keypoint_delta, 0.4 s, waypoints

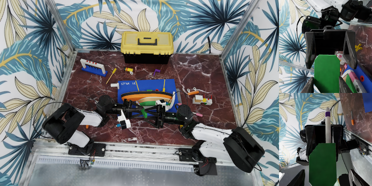R 41 790 323, -99 4 13, -1 95 -31, 66. L 12 791 348, 99 -4 -10, 0 95 -31, 37. Camera 979, 1 87 50, 100 -1 0

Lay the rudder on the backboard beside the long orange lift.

R499498500501498502499498501 L500500500500464511500535489
